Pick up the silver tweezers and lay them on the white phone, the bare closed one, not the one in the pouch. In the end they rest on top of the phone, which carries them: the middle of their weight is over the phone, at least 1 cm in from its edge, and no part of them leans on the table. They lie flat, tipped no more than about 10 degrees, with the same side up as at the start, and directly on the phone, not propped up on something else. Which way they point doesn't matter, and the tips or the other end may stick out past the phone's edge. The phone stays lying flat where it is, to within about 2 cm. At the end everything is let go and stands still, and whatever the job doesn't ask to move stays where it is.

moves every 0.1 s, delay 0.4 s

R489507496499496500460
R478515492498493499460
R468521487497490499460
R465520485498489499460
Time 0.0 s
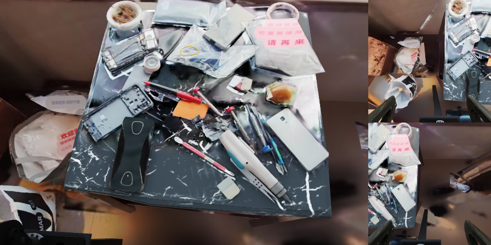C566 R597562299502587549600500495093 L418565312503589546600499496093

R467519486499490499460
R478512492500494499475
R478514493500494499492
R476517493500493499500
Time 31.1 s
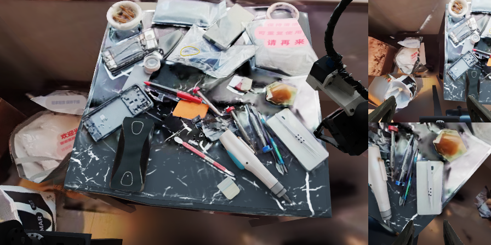C566 R565611295482595525583501556039 L418565312503589546600499496093

hold
hold
hold
hold
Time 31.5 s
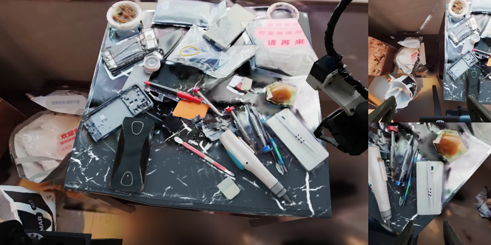C566 R565611295482595525583501556039 L418565312503589546600499496093

done
